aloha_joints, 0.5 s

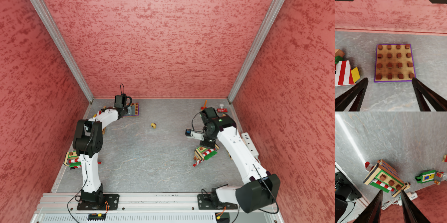R joints 15 77 75 -77 3 -60, 246 -245 185, 20 0 -98, 95 -26 19, 37. L joints -9 123 89 -14 -9 -9, 560 245 72, 68 5 -73, 6 -100 -1, 92. Camera -122 -36 893, 63 -1 -77, -1 -100 1
[-0.157, 2.150, 1.561, -0.247, -0.160, -0.151, 1.00, 0.265, 1.340, 1.318, -1.352, 0.050, -1.045, 0.40]

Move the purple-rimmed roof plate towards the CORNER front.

[-0.151, 2.195, 1.596, -0.208, -0.165, -0.154, 1.00, 0.238, 1.258, 1.298, -1.293, -0.012, -0.665, 0.40]
